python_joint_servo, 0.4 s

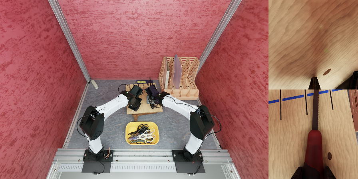R joints 37 103 79 -36 20 32, 387 -83 134, 58 0 -82, 0 -100 0, 29. L joints -38 102 81 -45 4 -96, 323 28 134, 27 -32 -91, 77 -49 40, 0. Camera -121 62 885, 63 0 -77, 0 -100 0
right.servo_j([0.644, 1.802, 1.374, -0.628, 0.343, 0.556])
right.gripper.move(0.029)
left.servo_j([-0.672, 1.779, 1.422, -0.788, 0.075, -1.673])
left.gripper.move(0.000)

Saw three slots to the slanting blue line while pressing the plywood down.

right.servo_j([0.651, 1.775, 1.443, -0.713, 0.363, 0.552])
right.gripper.move(0.000)
left.servo_j([-0.672, 1.798, 1.414, -0.790, 0.074, -1.680])
